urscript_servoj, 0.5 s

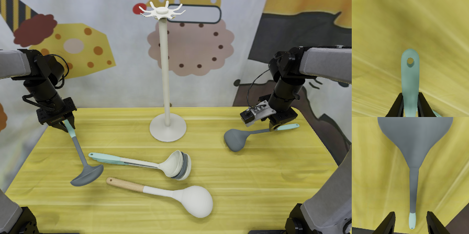R joints -4 102 76 -61 5 -110, 333 -342 82, 4 -7 -100, 96 27 2, 44. L joints 4 106 79 -64 3 -31, 335 331 70, -2 -3 -100, 57 -82 1, 20. Camera -55 -26 552, 67 -1 -75, -1 -100 0
servoj([-0.0732, 1.7798, 1.3337, -1.0669, 0.0807, -1.9185]) # right
rq_move(132) # right
servoj([0.0654, 1.8550, 1.3864, -1.1148, 0.0444, -0.5380]) # left
rq_move(201) # left

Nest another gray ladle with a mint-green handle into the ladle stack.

servoj([-0.1282, 1.6507, 1.2227, -1.1445, 0.0328, -1.2028]) # left
rq_move(255) # left
